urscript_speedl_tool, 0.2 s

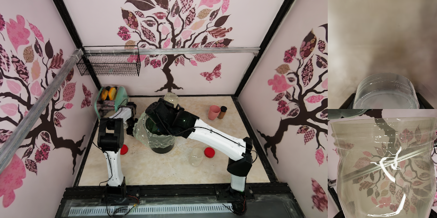R 27 496 462, 10 26 96, -90 -39 20, 74. L -216 866 522, 2 100 2, -2 -2 100, 67. Camera 881, 0 76 65, 100 0 0

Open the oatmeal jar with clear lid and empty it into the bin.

speedl(in_tool([0.004, 0.000, 0.000, 0.00, 0.01, 1.33]), a=5) # right
rq_move(161) # right
speedl(in_tool([0.004, -0.004, 0.003, 0.02, 0.02, 0.00]), a=5) # left
rq_move(1) # left
